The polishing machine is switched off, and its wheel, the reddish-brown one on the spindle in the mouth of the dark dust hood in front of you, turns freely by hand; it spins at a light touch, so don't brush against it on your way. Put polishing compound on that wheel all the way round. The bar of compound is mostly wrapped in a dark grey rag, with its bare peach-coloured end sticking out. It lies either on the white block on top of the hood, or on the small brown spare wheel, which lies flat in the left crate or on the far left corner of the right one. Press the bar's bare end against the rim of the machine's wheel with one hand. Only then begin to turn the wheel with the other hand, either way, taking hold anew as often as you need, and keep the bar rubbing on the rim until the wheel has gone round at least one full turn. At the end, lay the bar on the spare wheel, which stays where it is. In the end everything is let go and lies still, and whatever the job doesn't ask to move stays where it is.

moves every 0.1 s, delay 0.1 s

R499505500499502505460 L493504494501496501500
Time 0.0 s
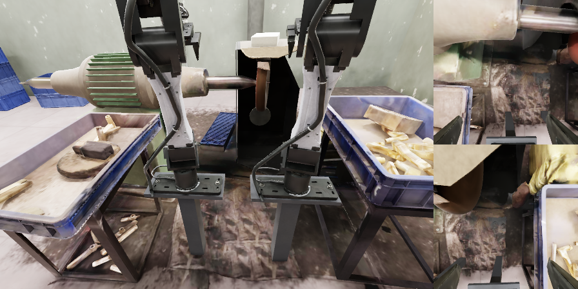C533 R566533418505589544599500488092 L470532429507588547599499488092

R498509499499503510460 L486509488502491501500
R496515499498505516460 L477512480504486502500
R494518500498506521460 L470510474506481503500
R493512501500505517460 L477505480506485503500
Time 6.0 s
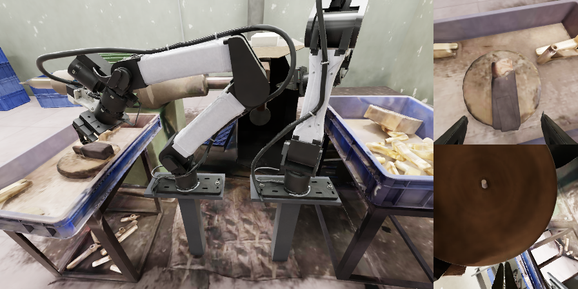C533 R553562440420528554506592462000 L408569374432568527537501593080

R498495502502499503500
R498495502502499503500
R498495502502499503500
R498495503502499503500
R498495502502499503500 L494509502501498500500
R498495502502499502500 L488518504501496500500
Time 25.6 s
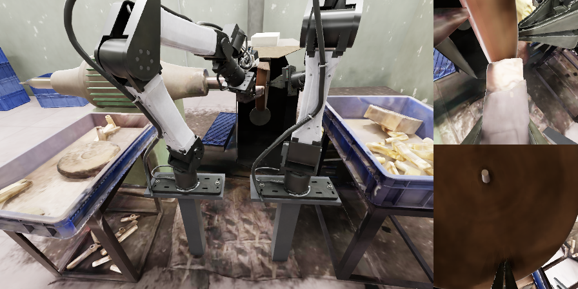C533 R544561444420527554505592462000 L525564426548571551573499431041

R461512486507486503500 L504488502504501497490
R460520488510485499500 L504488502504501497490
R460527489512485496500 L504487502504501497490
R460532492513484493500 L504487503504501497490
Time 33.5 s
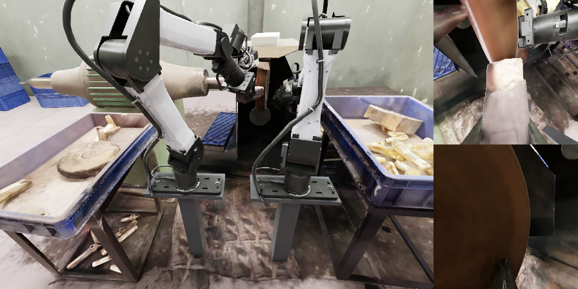C533 R550587463441538571565574515000 L524564426548572550573499431041

R477489513509488498500 L505488504504501497490
R484492508506490500500 L505488504504501497490
R497496504503495501500 L505489503504501497490
R510499501500499502500 L505489503504501497490
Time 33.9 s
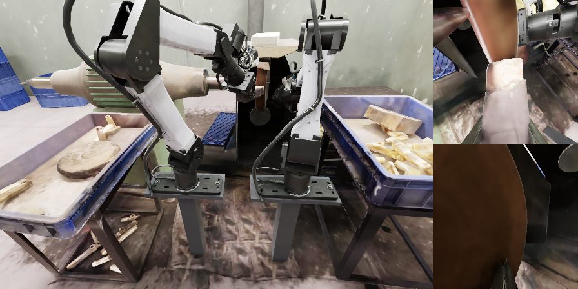C533 R551587467443538573570569519000 L524564426548571551573500431041

R514500500499500502500 L504490503503501497490
R508499491495500508500 L504491502503501498490
R504496484492500512500 L504492502502501498490
R498490477488500517500 L504492502502501498490
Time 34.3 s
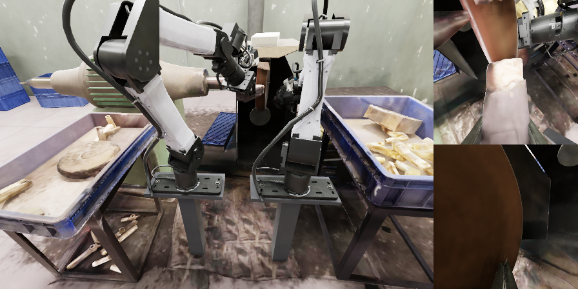C533 R552588464441539570567573515000 L525564426549571551573500431041

R495485473487500519500 L504492502503501498490
R494480472487501520500 L504492502503501498490
R494479472486501521500 L504492502502501498490
R494477473485501522500 L503492502
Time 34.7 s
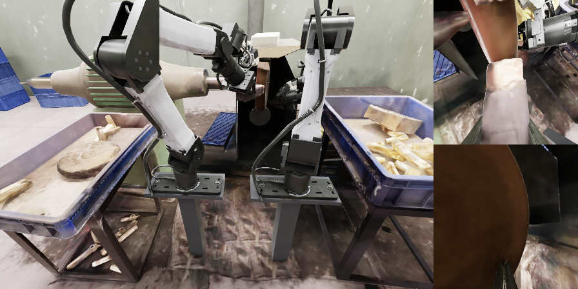C533 R550584456435539565553585502000 L525563427549570551573500431041

R495475475486501522500 L504492502502501498490
R496471479487501522500 L504492502502501498490
R497468483487501521500 L504492502502501498490
R498464489487501521500 L504492502502501498490
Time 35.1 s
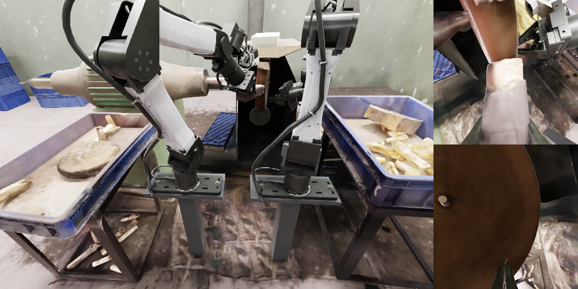C533 R548578447428536559534593484000 L525563427549570551573500431041

R501458496489501520500 L504492502502501498490
R504454501491501519500 L504492502502501498490
R505453503491501519500 L504492502502501498490
R493461501496498516500 L504492502502501498490
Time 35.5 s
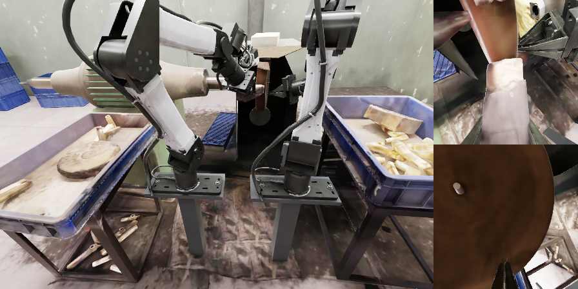C533 R546569444421532553513593465000 L525563427549570551573500431041

R484469499501495512500 L504492502502501498490
R478477496502493510500 L504492502502501498490
R482483497502494507500 L504492502502501498490
R482485496502494507500 L504492502502501498490
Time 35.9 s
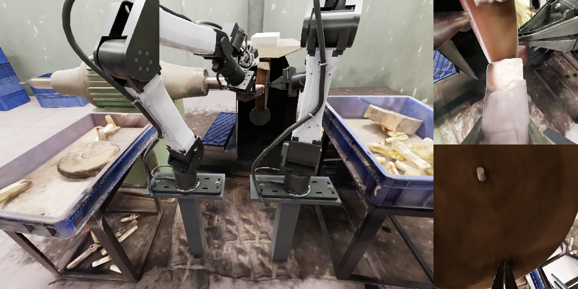C533 R544562443418526551505592462000 L525563427549570552573500431041

R477483495503493508500 L504492502
R474483494504491508500 L503493501
R471482492503490509500 L504493502
R469481492504489509500 L504493502
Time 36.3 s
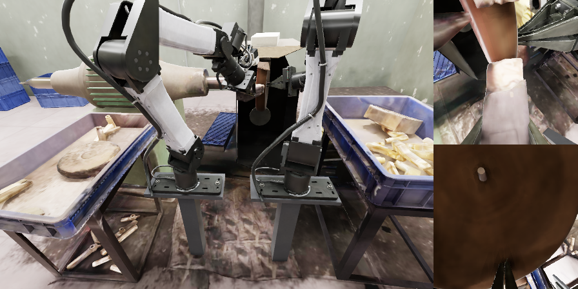C533 R544562444418526552505592462000 L525563427549570552573500431041

R466481491504488510500 L504493502
R464480490504487511500 L504493502
R461479489504486512500 L504493502
R460479489504486512500 L504493502
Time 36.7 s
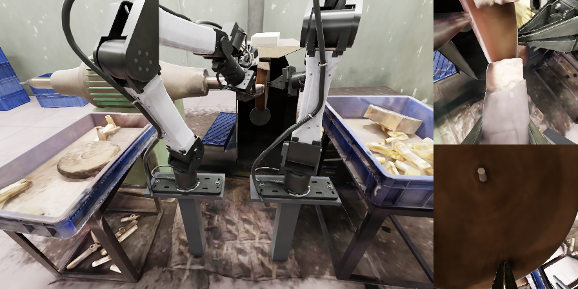C533 R544562444419526553505592461000 L525563427549570552573500431041

R460479489504486512500 L504493502
R461479489504485512500 L504493502
R461479489504484511500 L504494502
R461479489505484511500 L504493502
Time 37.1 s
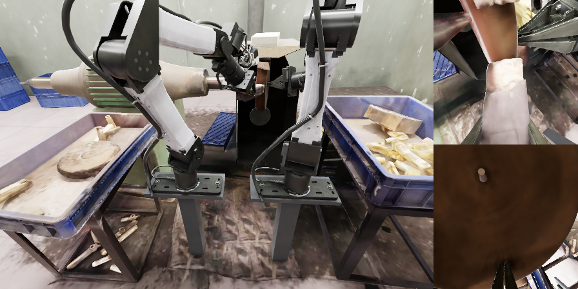C533 R544562444420526554504592461000 L525563427549570552573500431041

R461478490505484511500 L504494502
R461478490505484511500 L504493502
R461478490505484511500 L504494502
R461478490506484511500 L504493502
R461485490505485509500 L504494502
R462493489504486508500 L504494502
R461502488506486504500 L503493502
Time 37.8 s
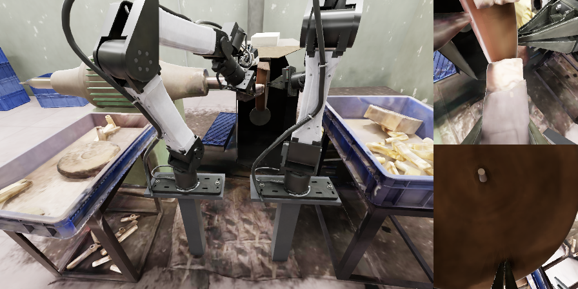C533 R544562444420526554504592462000 L525563427549570552573500431041

R461510488508486501500 L504493502
R461519489511485498500 L504493502
R460527490513485495500 L504493502502501498490
R460532494514485493500 L504492503503501498490
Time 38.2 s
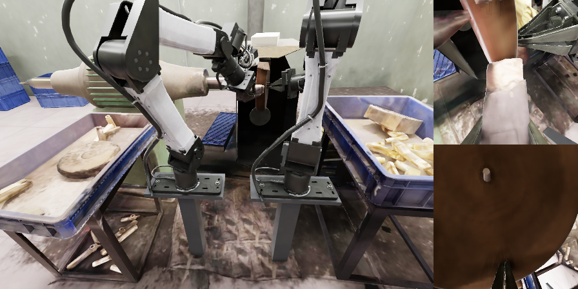C533 R544564443421525556511595472000 L524563426549571551573500431041

R460535497513485491500 L505491503503501498490
R460535502512485490500 L505491504503501498490
R460538507512485489500 L505491504503501497490
R459537513512485488500 L505490504504501497490
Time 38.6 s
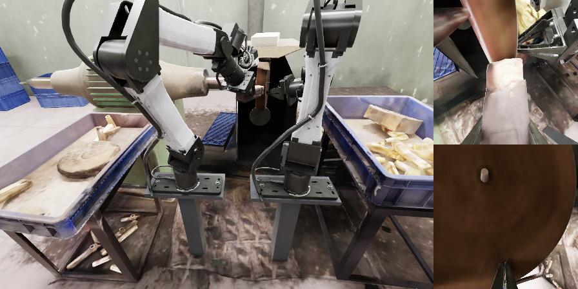C533 R544570444423525559524597490000 L524564426548571551573499431041

R458531516513485488500 L505491504504501497490
R456522517515483490500 L505491504503501497490
R453516516516481492500 L505491504504501497490
R452511517516480492500 L505491504504501497490
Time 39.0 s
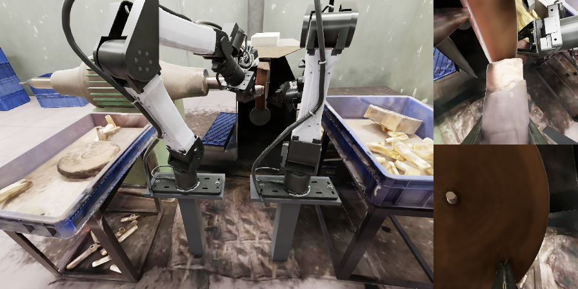C533 R546580452431532565543590501000 L524564426548571551573499431041

R451506520517479492500 L505490504504501497490
R452500523517479492500 L505491504503501498490
R453496527519479492500 L505490504504501497490
R453489527520479492500 L505491503503501497490
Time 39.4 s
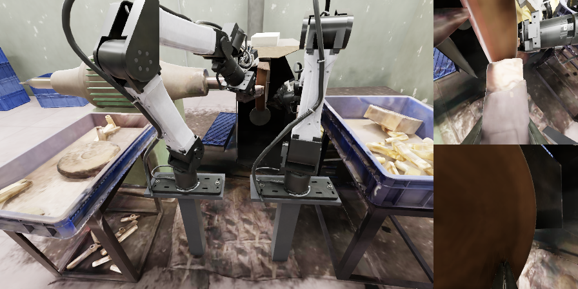C533 R549585459437536569558580511000 L524564426548571551573499431041

R453484528521479491500 L505490504504501497490
R465487520514484494500 L505490504504501497490
R478491514509489497500 L505490504504501497490
R484493508506491500500 L505491503503501497490
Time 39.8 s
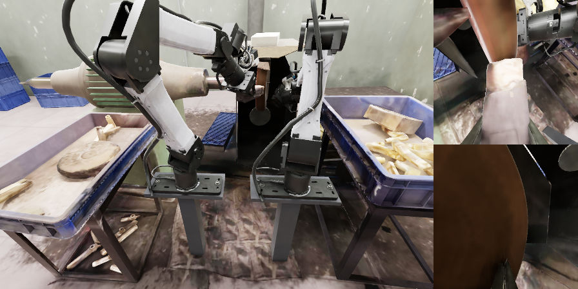C533 R551587466443538573569570518000 L524564426548571551573499431041

R497497504502495502500 L505491503503501498490
R510500501500499502500 L504492502503501498490
R514501500499500502500 L504492502503501498490
R508500491495500508500 L504492502503501498490
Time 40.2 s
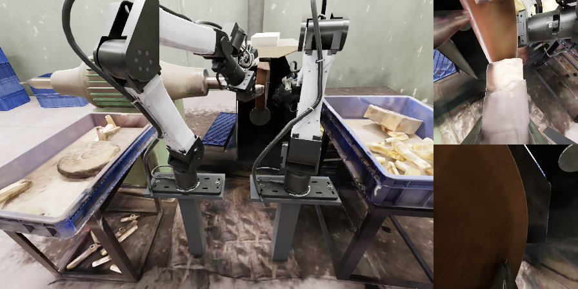C533 R551587466442538572569570518000 L524563426549571551573500431041

R504497483491500512500 L504492502503501498490
R498492477488500517500 L504492502503501498490
R495485473488500519500 L504492502503501498490
R494480472487501520500 L504492502503501498490
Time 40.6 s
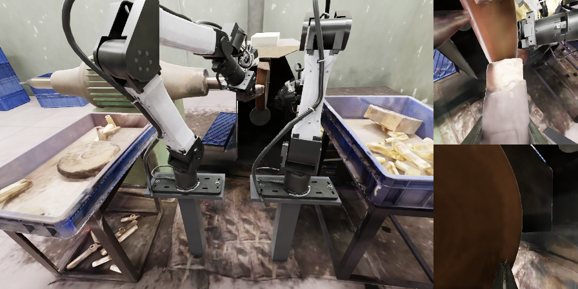C533 R551587461438540568561579509000 L524563426549571551573500431041

R494479472486501521500 L504492502503501498490
R494477474486501522500 L504492502503501498490
R495475476486501522500 L504492502503501498490
R495473478485500522500 L504492502503501498490
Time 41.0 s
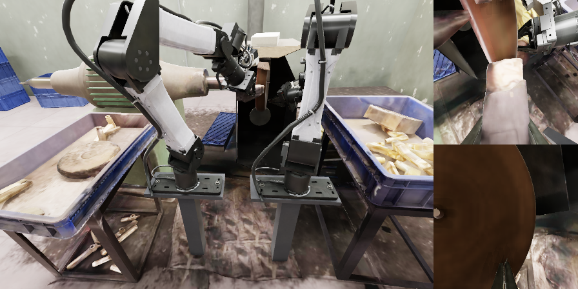C533 R549581452432538562544590494000 L524563426549571551573500431041

R497469482486500522500 L504492502503501498490
R500462491489501520500 L504492502503501498490
R503455497491501519500 L504492502503501498490
R503453501491501519500 L504492502503501498490
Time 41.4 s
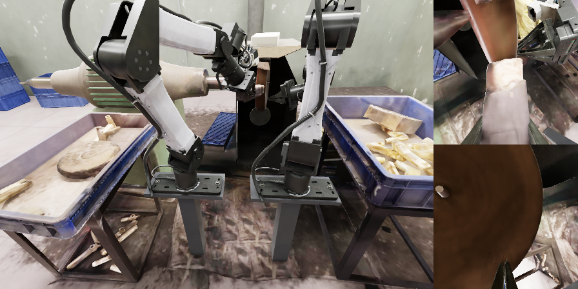C533 R547575444424534555523594473000 L524563426549571551573500431041

R505454503491501519500 L504492502503501498490
R493461501495498516500 L504492502503501498490
R484469499501495512500 L504492502503501498490
R478477496502494510500 L504492502503501498490
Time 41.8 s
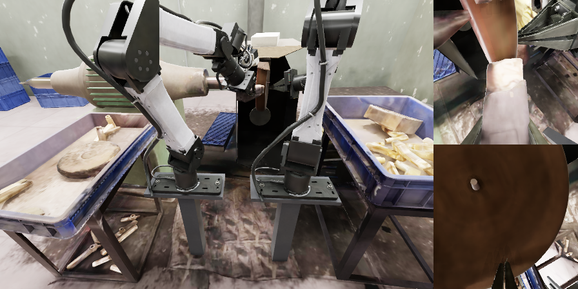C533 R546564444419528552507592462000 L524563426549571551573500431041

R482482497502495507500 L504492502503501498490
R481485495502494508500 L504492502503501498490
R476486493502492508500 L504493502502501498490
R473486492502491509500 L504493502502501498490
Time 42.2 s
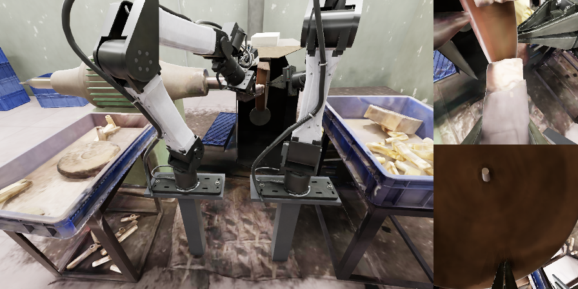C533 R544561444418526552505593463000 L525563426549570551573500431041

R471485491503490509500 L504493502502501498490
R468484491503490510500 L504493502502501498490
R466483490503489510500 L504493502502501498490
R463482489502487511500 L504493502
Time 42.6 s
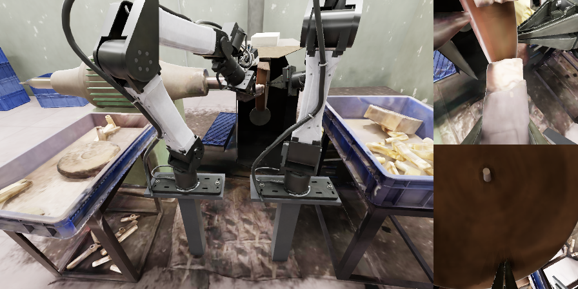C533 R544561444419525553505593463000 L525563426549570551573500431041

R461482488502486512500 L504493502
R460481488503485512500 L504493502
R460481488503485512500 L504493502
R460481488503485512500 L504493502
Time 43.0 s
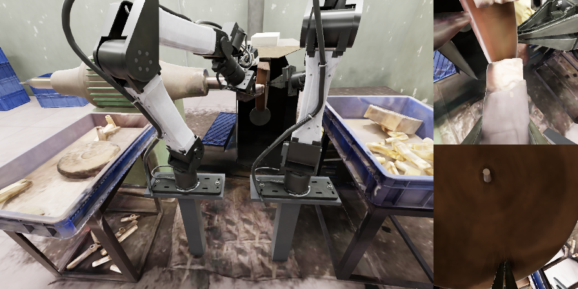C533 R544561444420526554505593463000 L525563426549570552573500431041

R460481488503485512500 L504493502
R460481488503484512500 L504493502
R460481488503484512500 L504493502
R461481488504484511500 L504493502
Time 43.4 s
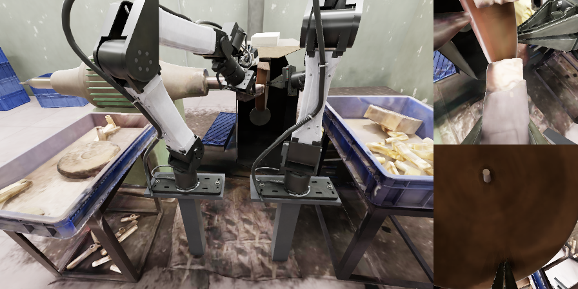C533 R544561444420526554504593462000 L525563426549570552573500431041

R461481488503484512500 L504493502
R461481489504484511500 L504493502
R461488489504485509500 L504494502
R462495489503486508500 L504493502
R461504487505486505500 L504493502
R461513487507486501500 L504493502
R461521488510485498500 L504493502502501498490
R460528490512485495500 L504493502503501498490
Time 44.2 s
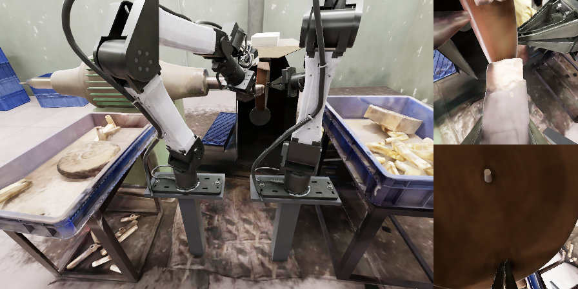C533 R544563444421525556508595468000 L524563426549571551573500431041

R460533493514485492500 L504492503503501498490
R460535497513485491500 L505491503503501498490
R460536502512485490500 L505491503503501498490
R460538507512485490500 L505491504503501497490
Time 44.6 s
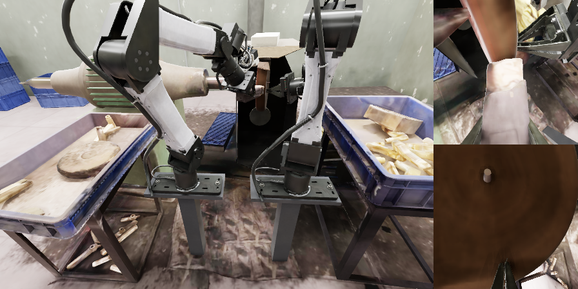C533 R544568444423525558521597486000 L524564426548571551573499431041

R459537512512486488500 L505490504504501497490
R458531516513485488500 L505491504504501497490
R455523516514483490500 L505491504504501497490
R452518515515481492500 L505491504504501497490
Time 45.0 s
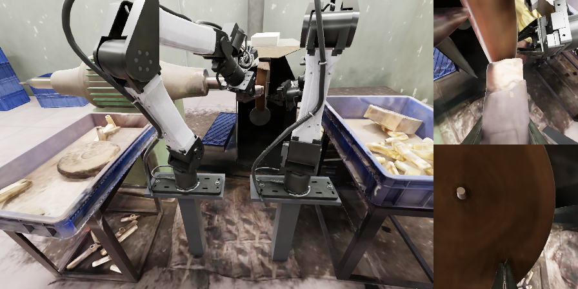C533 R546578450429531563539592499000 L524564426548571551573499431041

R452514518516480492500 L505491504504501497490
R451508520516480492500 L505491504504501497490
R452502522516480492500 L505491504504501497490
R452497520515480494500 L505491504504501497490
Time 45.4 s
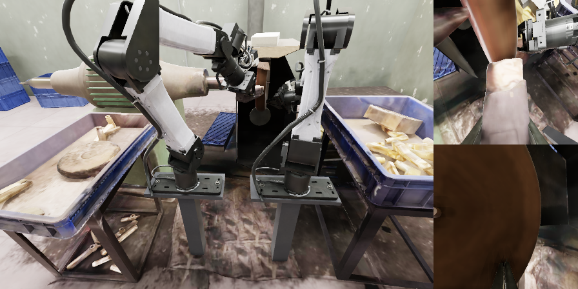C533 R548584457435534568554583510000 L524564426548571551573499431041

R451493517514479496500 L505491503503501497490
R449491511511479499500 L505491504504501497490
R449488510511479500500 L505491504504501497490
R448487509511479502500 L505491503503501497490
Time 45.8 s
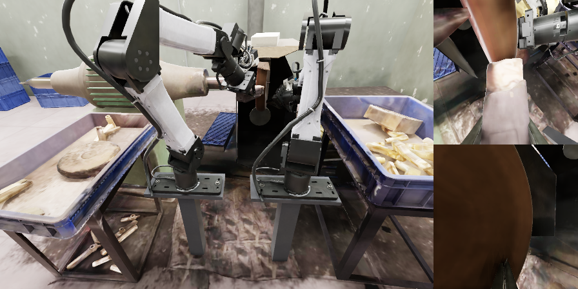C533 R550586462440537570564576515000 L524564426548571551573499431041

R448486509511478502500 L505492503503501498490
R448485510511478502500 L505491503503501498490
R448484510511478502500 L505491503503501498490
R448483510511478502500 L505491503503501498490
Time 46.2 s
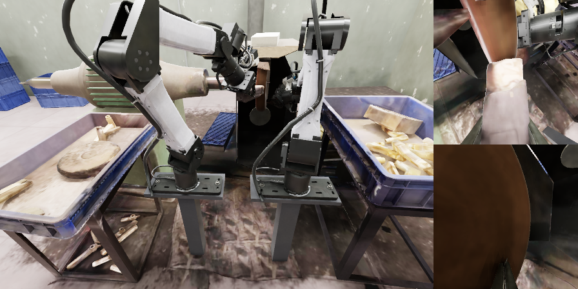C533 R550586465441537572568571518000 L524564426549571551573500431041

R448483508510478503500 L505491503503501498490
R447483504509478505500 L505491503503501498490
R446483502508478506500 L505491503503501497490
R446483501507478507500 L505491503503501498490
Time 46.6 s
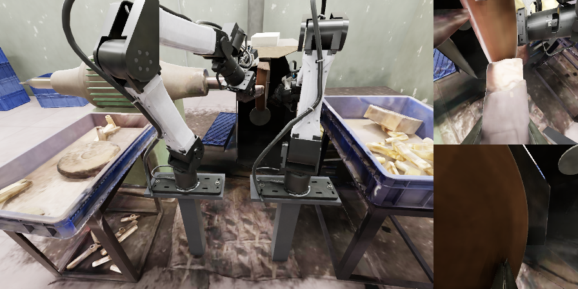C533 R551586467443538573571568520000 L524564426549571551573500431041

R446483500507478507500 L504492503503501498490
R446483500507478507500 L504492503503501498490
R446483500507478507500 L504492502503501498490
R445483500507477507500 L504492502503501498490
R445483500507477507500 L504492502503501498490
R460487499505482506500 L504492502503501498490
R475491498503486506500 L504492502503501498490
R485493498502489505500 L504492502503501498490
R498497497501493505500 L504493502503501498490
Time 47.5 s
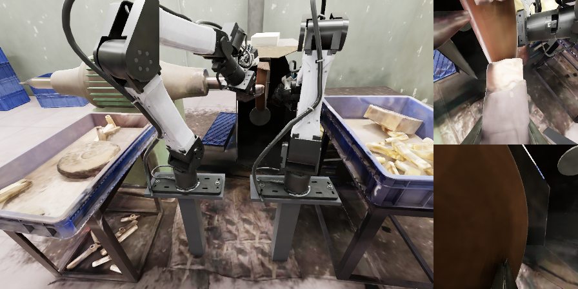C533 R551586467443538573571568520000 L525563426549571551573500431041

R512501497500498504500 L504493502502501498490
R521504497499501502500 L504494502
R525501487 L497495490502499498490
R528497478 L490495479502498498490
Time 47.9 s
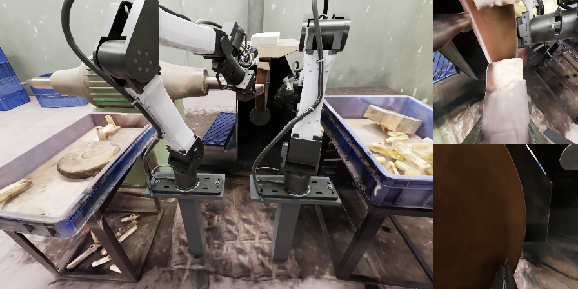C533 R553587465441538571568571518000 L525563426549570552573500431041

R523492475503500499500 L475498475501492498490
R517488474505498499500 L464509472498488500490
R510491479504497499500 L463523476494487502490
R505495487503497500500 L459528482492484503490
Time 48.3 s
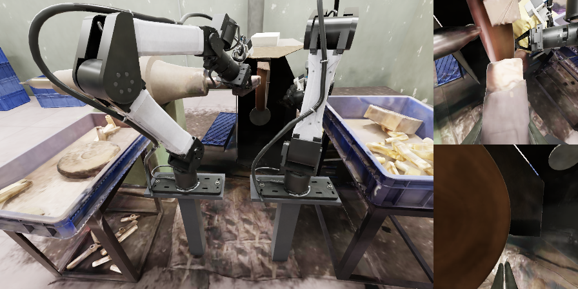C533 R561585458443539573569571516000 L519556421551563559576500434041

R501498493503498500500 L453528486492482503490
R500499495502498500500 L449527487493480502490
R500499495502499500540 L450526486494480501490
R501498496502499500540 L451527485493480501490
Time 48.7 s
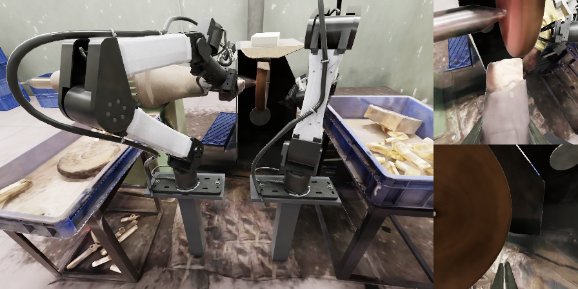C533 R561585456442538572569570518008 L506557417542563566585498448041

R501499496502499500523 L452528485492481501490
R501499497 L452528486492481501490
R501499497 L454527485492482501490
R501499497 L458527483491484500490
